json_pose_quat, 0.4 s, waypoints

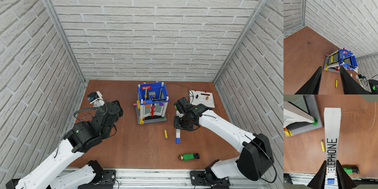R 250 -154 128, 19 9 -98, -9 -99 -11, 21. L 248 201 351, 90 -2 -43, 23 -81 54, 42. Camera -121 68 897, 62 0 -78, 1 -100 1
{"right": {"position": [0.250, -0.154, 0.128], "rotation": [0.052, -0.993, 0.049, -0.092], "gripper": 0.021}, "left": {"position": [0.248, 0.201, 0.351], "rotation": [0.173, 0.806, 0.254, 0.507], "gripper": 0.042}}

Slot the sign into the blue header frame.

{"right": {"position": [0.266, -0.147, 0.194], "rotation": [0.117, -0.964, 0.108, -0.215], "gripper": 0.009}, "left": {"position": [0.243, 0.173, 0.351], "rotation": [0.287, 0.740, 0.315, 0.521]}}
